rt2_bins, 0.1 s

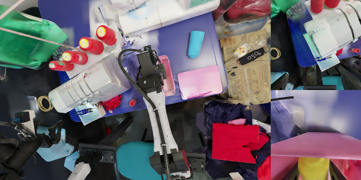R 460 -99 67, 18 9 -98, 20 -98 -5, 50. L 271 271 309, 46 1 -89, 1 -100 0, 92. Camera 449 -199 839, -10 24 -97, -3 -97 -24

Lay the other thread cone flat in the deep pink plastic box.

0 126 128 128 129 128 128 130 128 128 128 128 128 128 0
